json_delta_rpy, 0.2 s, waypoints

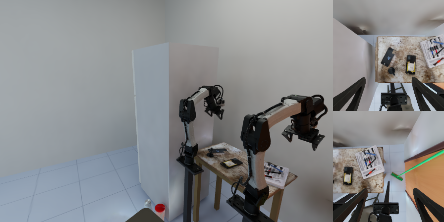R 277 -276 305, 46 1 -89, -2 -100 -2, 94. L 280 271 306, 48 -1 -88, 0 -100 1, 94. Camera -649 -558 648, 49 84 -24, 86 -51 0

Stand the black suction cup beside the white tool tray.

{"left": {"position": {"x": -1.6, "y": -0.7, "z": -5.2}, "rotation": {"roll": -0.4, "pitch": 0.2, "yaw": 1.4}, "grip": 0.95}}
